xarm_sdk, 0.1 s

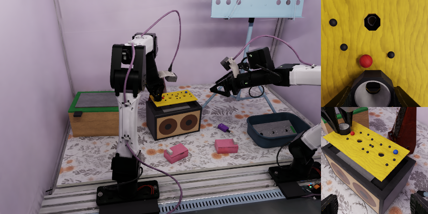R 268 -62 249, 56 71 -43, 79 -62 0, 60. L 342 160 181, 3 -22 -97, -98 -18 1, 32. Camera -568 289 688, 84 -13 -52, -15 -99 1
right.set_servo_cartesian([268.2, -62.4, 248.9, 179.8, -64.7, 52.0])
right.set_gripper_position(544)
left.set_servo_cartesian([342.4, 160.5, 180.9, 179.3, -13.1, -79.4])
left.set_gripper_position(289)

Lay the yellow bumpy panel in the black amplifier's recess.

right.set_servo_cartesian([268.2, -62.4, 249.0, 179.9, -64.8, 52.0])
right.set_gripper_position(549)
left.set_servo_cartesian([342.3, 160.6, 180.0, 179.7, -13.0, -79.4])
left.set_gripper_position(193)
